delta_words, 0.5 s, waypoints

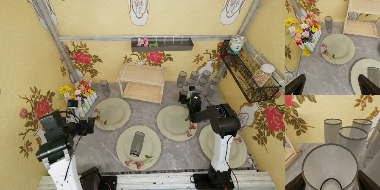R 308 793 675, -2 19 98, 100 0 2, 83. L -277 567 329, 3 60 80, 100 0 -3, 90. Camera 887, -1 77 64, 100 1 0

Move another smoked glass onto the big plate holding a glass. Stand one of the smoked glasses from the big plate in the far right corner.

R left 13 up 12 near 74 tipnear 5 tipleft 1 open 1 L left 7 down 32 away 59 tipaway 2 ccw 5 open 1
